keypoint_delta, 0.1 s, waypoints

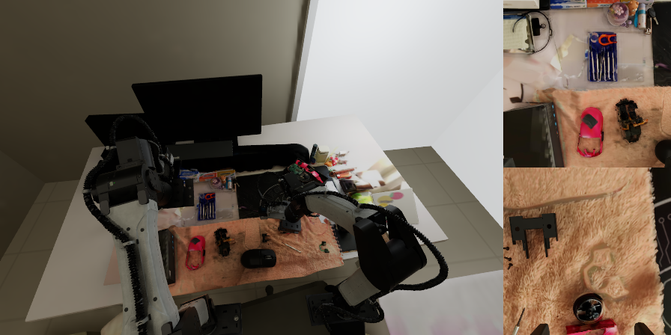R 101 763 327, -25 97 2, 9 0 100, 53. L -224 505 300, -5 89 46, 100 1 9, 94. Camera 804, -1 79 62, 100 2 0

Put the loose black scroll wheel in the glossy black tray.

R503517498500498494500500503 L500500500
